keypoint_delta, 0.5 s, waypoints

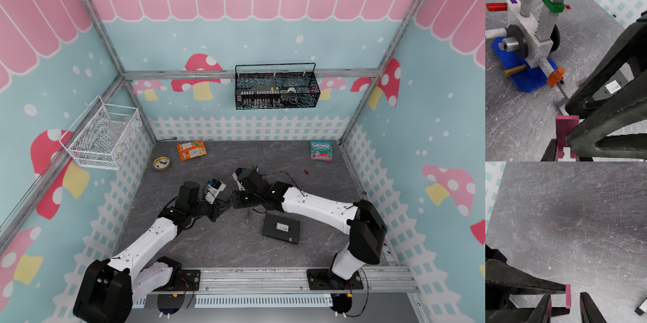R -41 712 377, -62 73 29, 77 51 38, 26. L -62 734 365, 78 51 36, 59 -40 -70, 16. Camera 876, 0 78 63, 100 0 0

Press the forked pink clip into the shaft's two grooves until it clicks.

R501501502501499504494496500 L500499499491508513509495491
